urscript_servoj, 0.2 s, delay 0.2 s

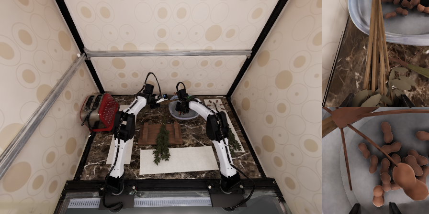R joints 24 137 118 -46 7 36, 532 -100 67, 44 5 -89, -22 -96 -16, 34. L joints -20 135 118 -35 19 59, 560 75 114, 45 -47 -76, -90 -23 -38, 52. Camera -127 67 896, 64 -1 -77, -1 -100 0
servoj([0.4236, 2.3965, 2.0628, -0.7970, 0.1291, 0.6332]) # right
rq_move(165) # right
servoj([-0.3445, 2.3648, 2.0624, -0.6156, 0.3277, 1.0330]) # left
rq_move(115) # left

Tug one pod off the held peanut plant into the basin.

servoj([0.3807, 2.1704, 1.9632, -0.8221, 0.0590, 0.0833]) # right
rq_move(162) # right
rq_move(222) # left
